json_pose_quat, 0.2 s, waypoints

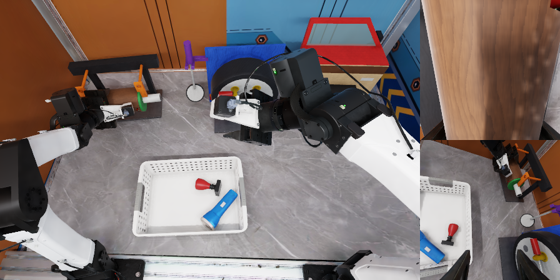R 295 -19 279, 29 74 -61, 93 -6 36, 55. L 494 374 112, 86 -7 -50, -50 -6 -86, 83. Camera -5 -11 720, 50 7 -86, 3 -100 -6
{"right": {"position": [0.295, -0.019, 0.279], "rotation": [0.156, -0.600, -0.666, -0.414], "gripper": 0.055}, "left": {"position": [0.494, 0.374, 0.112], "rotation": [0.320, -0.616, 0.607, -0.386], "gripper": 0.083}}

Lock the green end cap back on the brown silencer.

{"left": {"position": [0.496, 0.374, 0.112], "rotation": [0.318, -0.616, 0.608, -0.387], "gripper": 0.043}}
